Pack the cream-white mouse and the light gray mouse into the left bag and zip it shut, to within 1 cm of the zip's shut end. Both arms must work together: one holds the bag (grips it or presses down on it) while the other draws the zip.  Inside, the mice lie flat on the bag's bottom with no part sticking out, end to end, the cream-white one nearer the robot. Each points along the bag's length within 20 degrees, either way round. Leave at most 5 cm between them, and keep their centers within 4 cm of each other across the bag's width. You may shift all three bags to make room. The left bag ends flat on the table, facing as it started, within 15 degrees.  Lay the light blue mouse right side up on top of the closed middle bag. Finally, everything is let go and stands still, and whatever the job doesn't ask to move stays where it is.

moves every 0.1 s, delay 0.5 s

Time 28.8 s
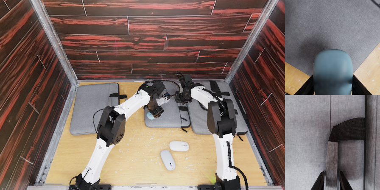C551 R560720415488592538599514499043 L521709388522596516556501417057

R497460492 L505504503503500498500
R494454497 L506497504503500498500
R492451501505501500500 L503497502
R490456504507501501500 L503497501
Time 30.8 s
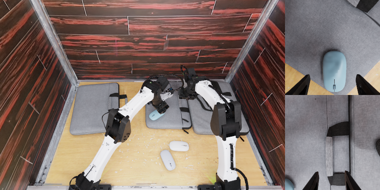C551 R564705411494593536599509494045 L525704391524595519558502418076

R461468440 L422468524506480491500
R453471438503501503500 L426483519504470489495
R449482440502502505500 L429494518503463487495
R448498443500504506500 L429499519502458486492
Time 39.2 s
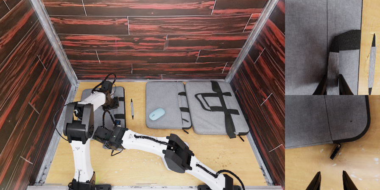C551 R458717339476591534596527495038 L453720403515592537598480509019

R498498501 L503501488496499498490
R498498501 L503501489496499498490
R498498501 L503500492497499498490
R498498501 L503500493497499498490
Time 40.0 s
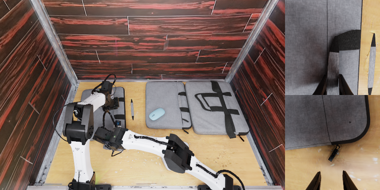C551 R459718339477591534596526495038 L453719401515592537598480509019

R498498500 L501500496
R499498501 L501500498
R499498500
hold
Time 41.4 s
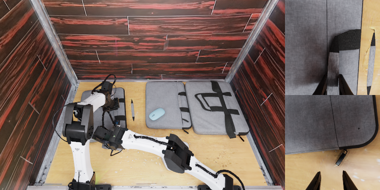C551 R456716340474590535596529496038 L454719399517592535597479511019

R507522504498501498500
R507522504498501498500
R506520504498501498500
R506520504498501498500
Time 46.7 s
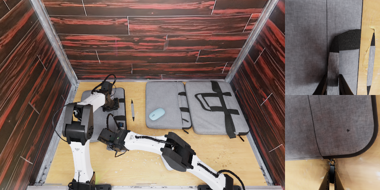C551 R461726341476591533596527495010 L454719399517592534597478510019

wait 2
R503499499505491497491 L499501500
R506499499510483494491 L499502500
R510500500515476492491 L499502500
R512499502519472492491 L499502500
R511499503521469493491 L500502500
R509499504523467494491
R508499505524466496491 L499502500
R507499506524466498492
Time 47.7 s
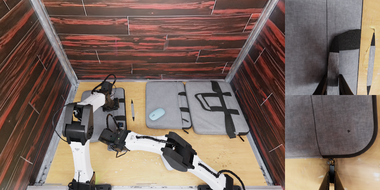C551 R463726341476590535597524506010 L454720399517592534597478510019

R507498506524465501492
R507498506523465503492
R514498503517472503492
R520498501510478503493
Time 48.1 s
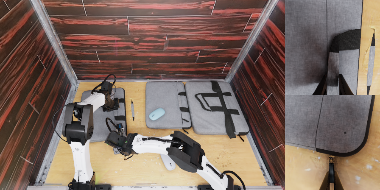C551 R468726341470586542592513538009 L454720399517592534597478510019

R525498500506484502493
R530499500503486501493
R527499504502485500493 L499502501
R527499510502484500493 L495502502
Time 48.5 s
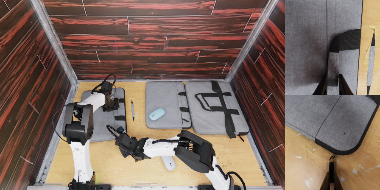C551 R474725343456577547576503565008 L454720399517592534597478510019

R520499519501481500493 L490502503501502503490
R514499524501479500493 L489502503501502503490
R502499528501478500493 L489502503501502503490
R493499532501479500493 L489502503501502504490
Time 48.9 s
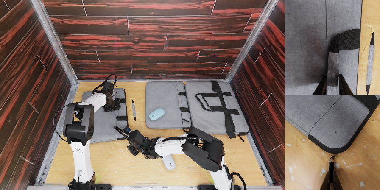C551 R482725345449574544568503573008 L457719398519592533596476512019

R483500539501481501493 L489503503501502504490
R477500543502483502493 L490503502501502504490
R479500539502487502493 L493502500500503504490
R482500534502491503493 L496501499499504503490
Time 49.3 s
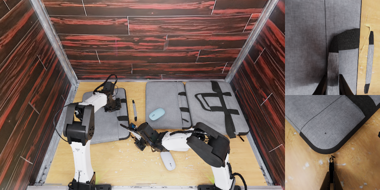C551 R487725351443574536556503583008 L457719398519592533596475512019

R486499529502495503493 L498500495498504503490
R488499528503497503493 L500499492497504502490
R490499528503498504493 L500498488496504502490
R491499528503499505493 L500498483495504502490
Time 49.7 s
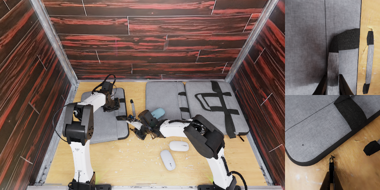C551 R483725366440576526544503590008 L455719399519592534596476513019

R491499527503499505493 L501497476494505502490
R492499527504500505493 L501497470493505502490
R492499526504501506493 L501497464492505502490
R494499527504502506493 L502497461491505501490
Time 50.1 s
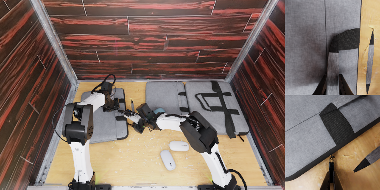C551 R481725373440576525542503591008 L455720399519592533596476512019

R495499529504503506493 L503497458491505501490
R496499530505504507493 L504496455490506501490
R498499531505504507493 L505496453490506500490
R499499533505505507493 L507496452489507500490
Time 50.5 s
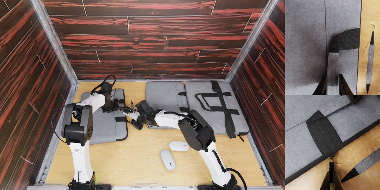C551 R479725377440576524540504591008 L454720396519593532597477511019

R500498537506506507493 L507497451489507500490
R501498538506507507493 L508497450488507500490
R502498540506507507493 L509497449488508499490
R503498542506508508493 L509498449487508499490
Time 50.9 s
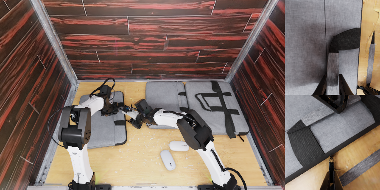C551 R478725378439576523539504592008 L454720389518594530597478510019

R503498545506509508493 L509498449487508499490
R504498547507509508493 L509499448486508498490
R505497550507509507493 L509499449485507498490
R505497551507509507493 L509500449485507498490
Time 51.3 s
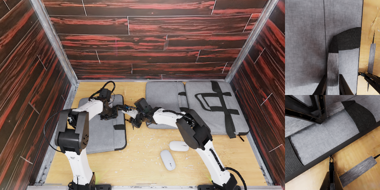C551 R477725380438575522539505592008 L454720382518594528597478509019

R506497554506509507493 L508501451484507498490
R506497554506509507493 L507502451483507498490
R505498556506508507493 L506502455483506498490
R505498556506507506493 L505502458483505499490
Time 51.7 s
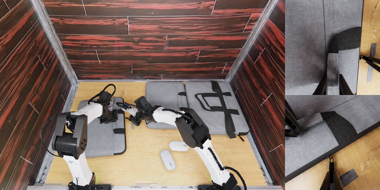C551 R476725385436573524540505592008 L454719376519595526597479507019

R503498552505506505493 L504502462485504499490
R501499546505505505493 L504501464485503499490
R500499531504503504493 L504501466486502498490
R499499518504502504493 L504501467487502498490
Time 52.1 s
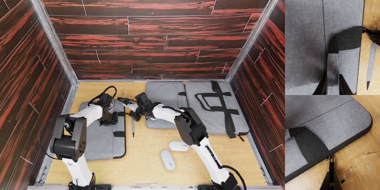C551 R476725393436572527543505590008 L455720372520595523598479504019

R499499505504501504493 L504501469487502498490
R499500496504501504493 L504501470488501498490
R499500496504501504493 L504501473489501498490
R498499498503501503493 L503501475490501498490
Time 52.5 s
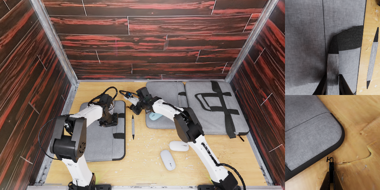C551 R477725406437571531548504588008 L456720370520596520598479502019

R497499504503501503493 L502501481491500499490
R497500504503501503493 L502501486493500499490
R497499504503501503493 L501501491495499499490
R497499504503500503493 L501501495
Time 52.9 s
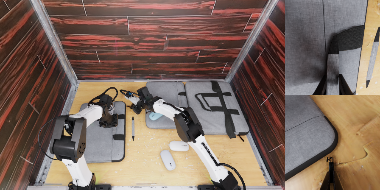C551 R478725405436570532548504587008 L456720367520597516598479502019

R498499503502500502493 L500501498
R498499503502500502493
R498499502
R498500502
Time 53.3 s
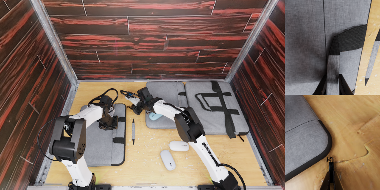C551 R478725405436570533549503587008 L456720363521597510598478502019

R499500502
hold
L499500502
L500500502
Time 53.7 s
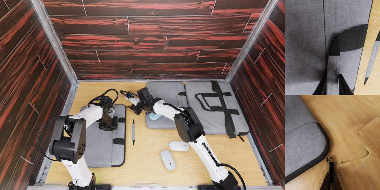C551 R477725405435569534549503587008 L456720362522597508598478503019

L500500503
L499500503
L499500503
L499500503
L500500503
R499500499 L500500503
R498500496 L499500503
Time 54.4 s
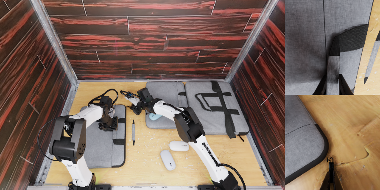C551 R477725405435568534549503587008 L457720361522597507597478503019

R498500496501500500514 L499500503
R498500496500500500506 L499500503
R501500496499500499505 L500500503
R501499496 L500500503
R501500495498500498514 L500500503
R501500495498500498514 L499500503
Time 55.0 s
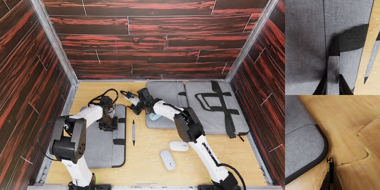C551 R477725405434567535549503587009 L457720361522597507597478504019

R502500495498500498507 L499500503
R501500495 L500500503
R501500496 L500500503
R500498497 L500500503
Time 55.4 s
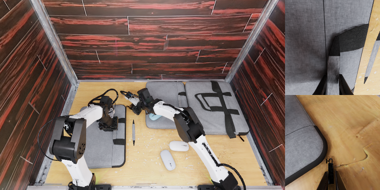C551 R477725406434566536549502587021 L457720361522597507597478504019

R504491495 L499500503
R508484493 L499500503
R513478492 L499500503
R513472494 L500500503
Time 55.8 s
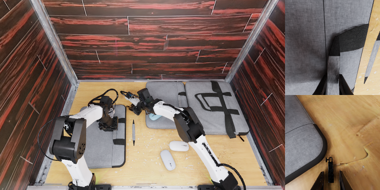C551 R477726405435568535549502587028 L457720361522597507597478504019

R513473497502500502500 L500500503
R511478497 L500500503
R519478490499503500508 L499494503502501498490
R526477482497507497508 L498487503502501495490
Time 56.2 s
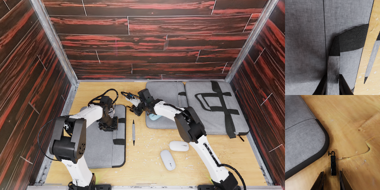C551 R480724402436570533549504587028 L457720361522597507597478504019

R538468467493512494518 L497475502502501489490
R545459459492517493514 L495462502503501483490
R548467446490520491514 L493453502504501479490
R545481436488522490508 L494448501505502478490
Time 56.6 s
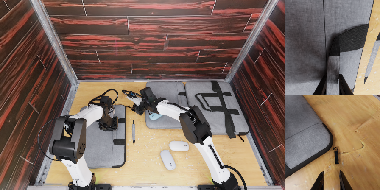C551 R483717398436569534549503587031 L457720361522597507597478504019

R541502427486522488510 L495447500505503477490
R541516425484523487507 L494447499505504477490
R542519425485524487510 L493451498505504479490
R544516427486525487507 L492455497505504481490
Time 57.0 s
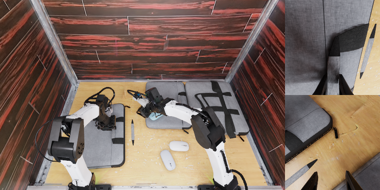C551 R497705385446576537561505579051 L454715361532594506594467507019

R544512428487526488509 L495464496505505485490
R544511428487526488506 L496471497505505488490
R545513428487527487510 L500480497504505493490
R547515426486527486507 L502485498504504496490
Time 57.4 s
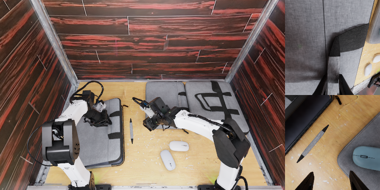C551 R508704359461586533574507567064 L450703362552585508585448508019

R543523444490522488500 L503488499504504497490
R539530461493517491500 L503489500504503498490
R527524483497512493500 L503489500504503498490
R514514495499508496500 L503490501504503498490
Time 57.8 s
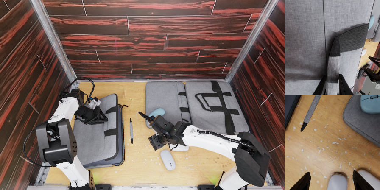C551 R519706334476593528586506551076 L447696362562578509578437507019

R502503502501505499500 L502491501504502499490
R501502503502503499500 L501493502504502500490
R501502503502503499500 L500495503504501501490
R501502503 L499495503504501501490
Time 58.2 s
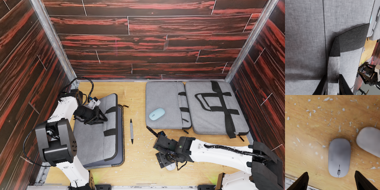C551 R531713317490597521593502537079 L448695361563577508577436507019

R501502502 L498496503504500501490
R501503501 L499496503504500501490
R501503501 L499497504504500501490
R501503500 L499498504504500501490
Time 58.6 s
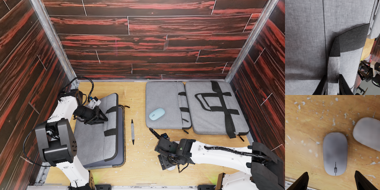C551 R531713317490597522594502534079 L448694361565576507576435506019

R501503500 L499499505503500501490
R501503499 L499500505503500501490
R501503499 L499500505
L498500504
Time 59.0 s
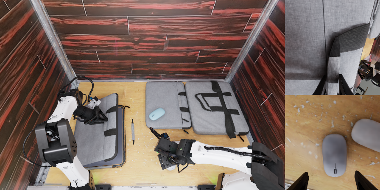C551 R531713318490597524595501532079 L449693360565576507576435505019

L499500503
L499500503
L499500503
L499501503
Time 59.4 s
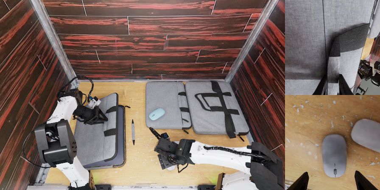C551 R532713318491597523595501532079 L449693360565576507576435505019

L499501502
L499501502
L499501502
L499501502
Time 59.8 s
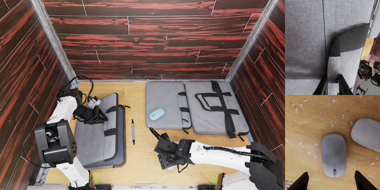C551 R532714317492597523595501532079 L449693360565576508576435505019

hold
hold
hold
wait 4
R500510504499498500507
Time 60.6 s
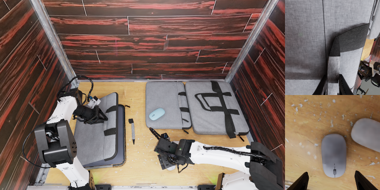C551 R532714317492597523595500532079 L448693361564576509576435505019

R501520507499497500507
R501527509499496500500
R500527510500496501500
R495520510500497503500
R492516509501497503500
R492510508500498503500
R494507506500499503500
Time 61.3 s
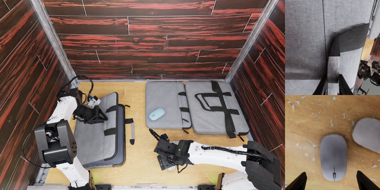C551 R533719318494597522594498534085 L448693361564576509576435504019

R496503505
R498502503
R499501502
hold
